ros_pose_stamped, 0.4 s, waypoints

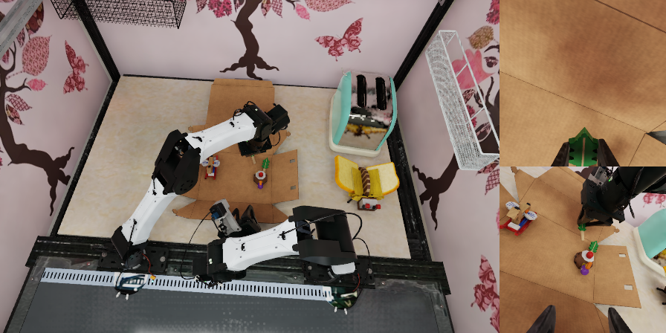R 122 -12 130, 94 -4 -33, 16 -81 57, 43. L 374 -23 64, 31 12 -94, 35 -94 0, 23. Camera -184 -35 915, 50 1 -87, 6 -100 2
right_pose: {position: {x: 0.1216, y: -0.0120, z: 0.1297}, orientation: {x: 0.778, y: 0.242, z: 0.547, w: 0.195}}
right_gripper: {position: 0.0427}
left_pose: {position: {x: 0.3741, y: -0.0233, z: 0.0636}, orientation: {x: -0.970, y: -0.177, z: -0.166, w: 0.033}}
left_gripper: {position: 0.0229}

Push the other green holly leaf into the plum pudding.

right_pose: {position: {x: 0.1216, y: -0.0120, z: 0.1296}, orientation: {x: 0.778, y: 0.241, z: 0.546, w: 0.195}}
right_gripper: {position: 0.0430}
left_pose: {position: {x: 0.3627, y: -0.0277, z: 0.0543}, orientation: {x: -0.968, y: -0.180, z: -0.171, w: 0.037}}
left_gripper: {position: 0.0194}
